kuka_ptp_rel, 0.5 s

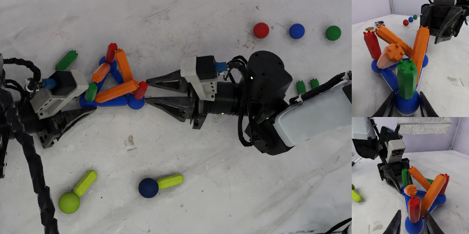R joints 30 119 38 69 -50 -10, 301 17 67, 16 98 -15, 99 -16 0, 31. L joints -6 116 22 67 60 25, 300 125 25, 35 -91 -24, -93 -36 0, 33. Camera 3 201 728, 34 -30 -89, -11 -95 27

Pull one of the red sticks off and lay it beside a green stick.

R: PTP_REL {A1 0.99, A2 0.63, A3 1.00, A4 -0.13, A5 0.94, A6 0.33}
R: GRIP(30.3)
L: GRIP(0.0)
